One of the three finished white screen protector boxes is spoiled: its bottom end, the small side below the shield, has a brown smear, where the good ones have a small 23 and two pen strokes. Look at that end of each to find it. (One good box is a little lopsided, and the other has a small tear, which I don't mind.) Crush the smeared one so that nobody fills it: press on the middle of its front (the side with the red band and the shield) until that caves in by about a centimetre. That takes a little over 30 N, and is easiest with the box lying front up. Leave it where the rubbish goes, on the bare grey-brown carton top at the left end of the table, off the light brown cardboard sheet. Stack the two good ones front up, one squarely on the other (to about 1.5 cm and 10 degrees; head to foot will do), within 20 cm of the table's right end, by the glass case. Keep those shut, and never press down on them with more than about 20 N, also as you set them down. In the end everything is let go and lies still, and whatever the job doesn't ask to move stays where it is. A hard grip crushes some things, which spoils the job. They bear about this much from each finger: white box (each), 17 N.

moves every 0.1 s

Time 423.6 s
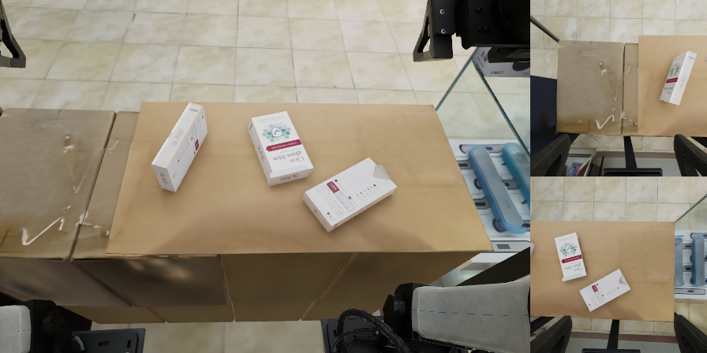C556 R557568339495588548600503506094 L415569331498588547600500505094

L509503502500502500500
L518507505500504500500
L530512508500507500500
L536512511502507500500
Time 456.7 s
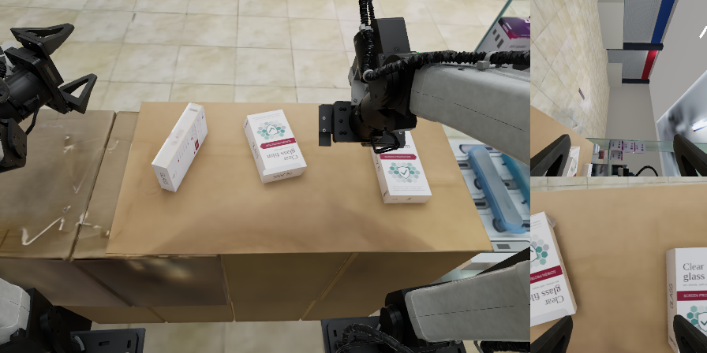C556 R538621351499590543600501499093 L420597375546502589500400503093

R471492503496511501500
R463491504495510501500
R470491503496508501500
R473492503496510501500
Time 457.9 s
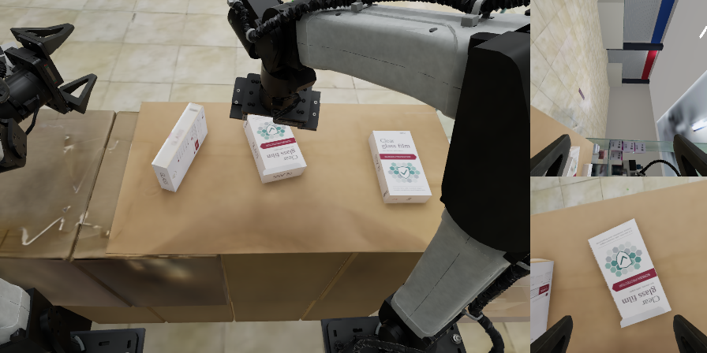C556 R503616355498594535599507488093 L420597375546502589500400503093

R473495501495509498500
R464494504495509499500
R471496502495507499500
R474497499495508498500
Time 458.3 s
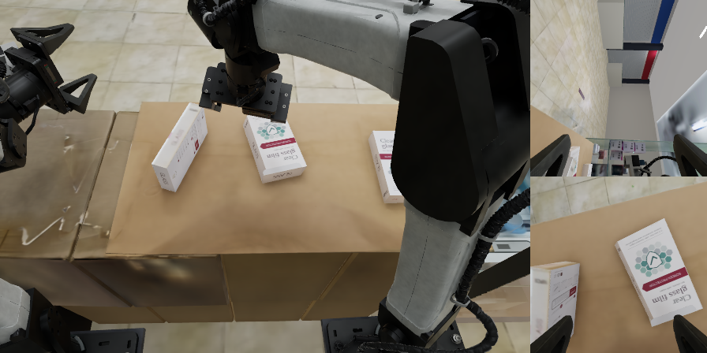C556 R491614358497594533598509484093 L420597375546502589500400503093

R474497499494508498500
R466496502494508498500
R473498499495506498500
R474499497494507497500
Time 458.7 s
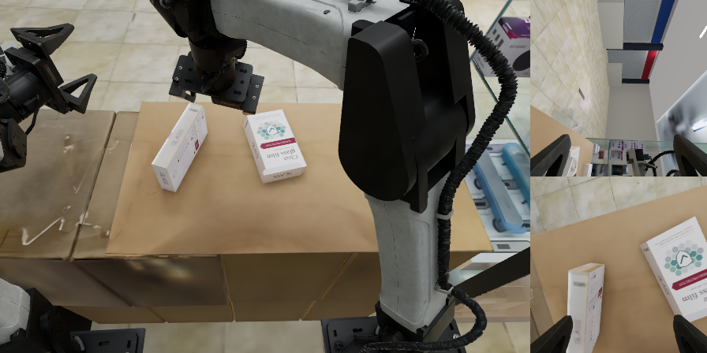C556 R479612360496595532598510481093 L420597375546502589500400503093

R476500496493507497500
R471499499493507497500
R476502496493506497500
R484508492492506496500
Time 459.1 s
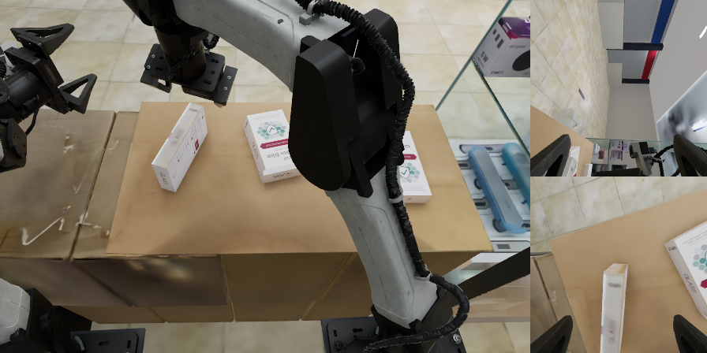C556 R468610364495595531597512477093 L420597375546502589500400503093

R491512490492506496500
R493513490493505496500
R494513490493504496500
R494511491494503497500
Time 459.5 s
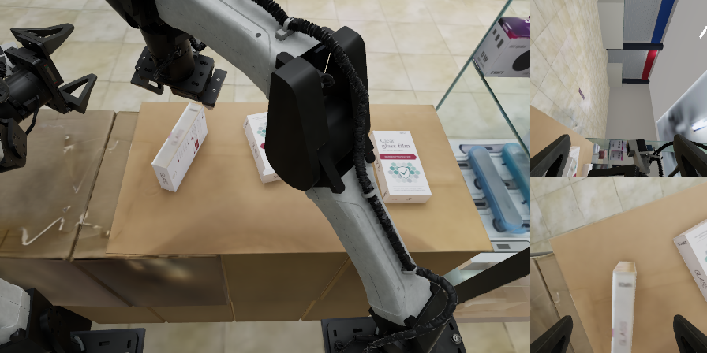C556 R464612364497596529596511474093 L420597375546502589500400503093

R497509491495503497500
R500512490495503497500
R502513490495503497500
R501516491495502497500
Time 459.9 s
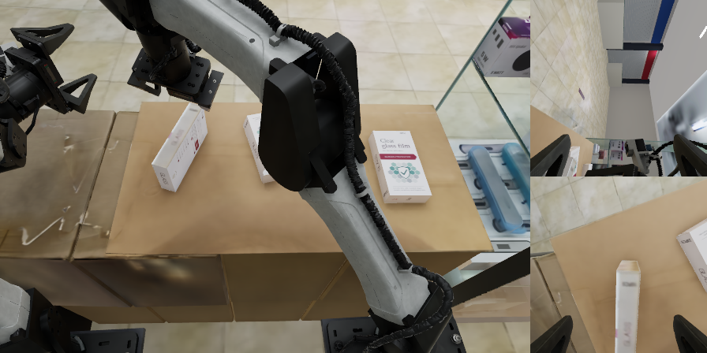C556 R463613364498596528596510473093 L420597375546502589500400503093

R501518492495502497500
R501516492495502497500
R500513493496502498500
R500512493496502498500
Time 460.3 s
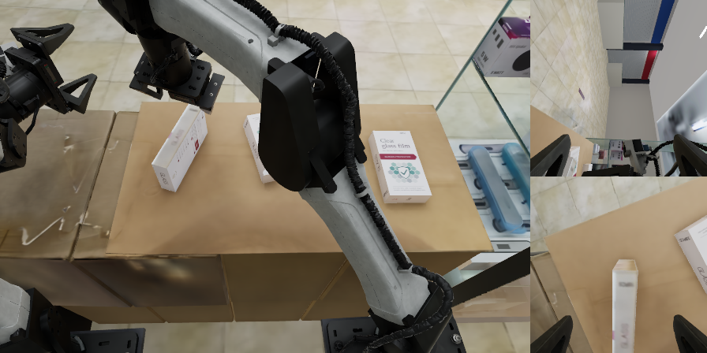C556 R464614363499596527596509473093 L420597375546502589500400503093

R500512493496502498500
R500512493496502498500
R500511494497501498500
R500510494497501498500
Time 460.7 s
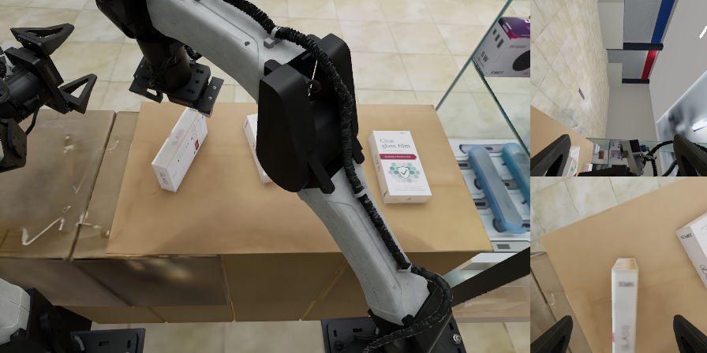C556 R463616362500597525596508471093 L420597375546502589500400503093

R501506496
R501502498
hold
hold
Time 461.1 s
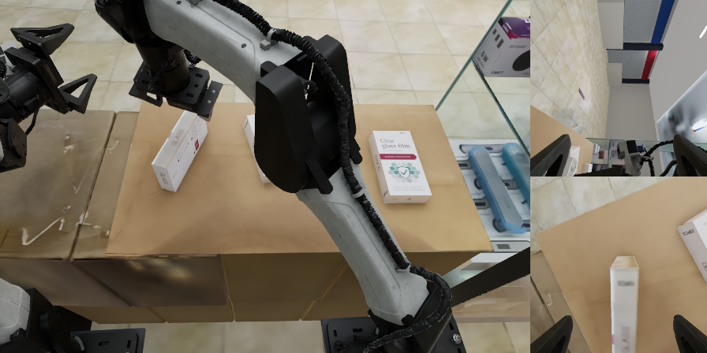C556 R463617362500597524595507471093 L420597375546502589500400503093

R502499500
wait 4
R501502500499499500495
R500504500499499500495
R500507500499500499495
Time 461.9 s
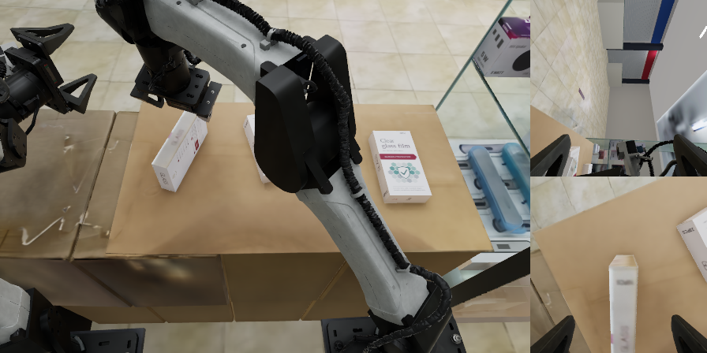C556 R463618361501597523595506471088 L420597375546502589500400503093

R500509501499500499495
R500509502499500499495
R500510502499500499495
R500511501499500499495
